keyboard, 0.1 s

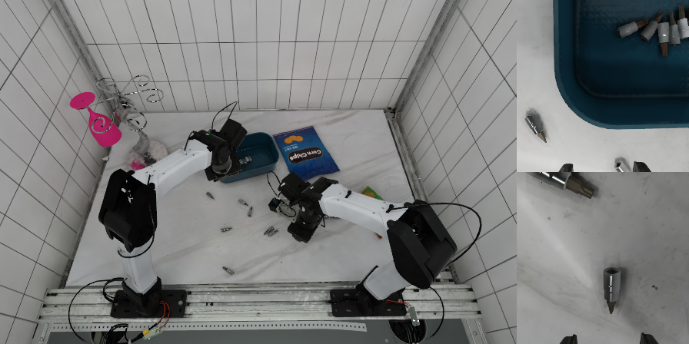R 122 857 362, -7 100 1, 56 3 83, 35. L -112 793 543, -2 93 36, 94 -10 31, 33. Camera 909, 0 82 57, 100 1 0

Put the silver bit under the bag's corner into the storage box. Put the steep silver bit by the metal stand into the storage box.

R> x1 L> a9 f19 s10 q3 j1 x1
